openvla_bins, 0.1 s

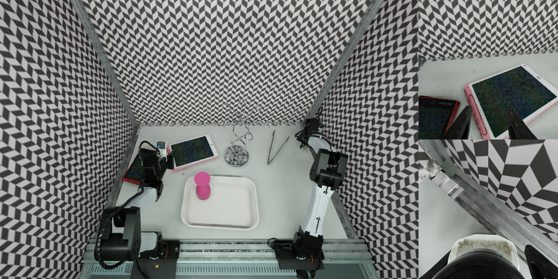R 608 17 1077, 52 14 84, 66 57 -50, 74. L -205 61 896, 13 -57 81, 99 11 -9, 39. Camera 910, -1 -63 -78

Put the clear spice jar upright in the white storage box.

128 128 128 128 128 128 206 128 128 128 128 128 128 112
